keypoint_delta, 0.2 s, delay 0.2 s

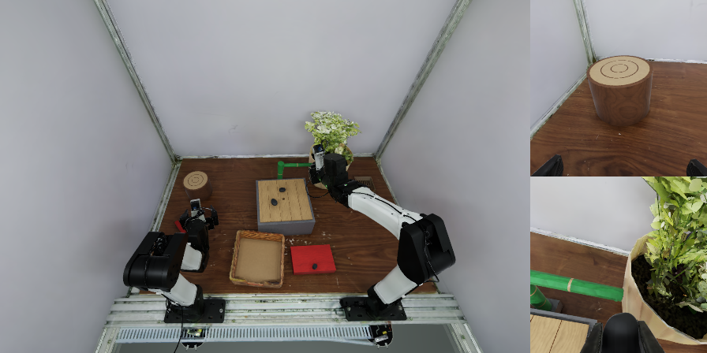R 205 642 601, -11 44 89, 97 -16 20, 28. L -282 765 467, -27 21 94, 96 9 25, 94. Camera 873, -1 76 65, 100 1 0

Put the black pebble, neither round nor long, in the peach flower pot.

R538532566537473517491477505 L500500500
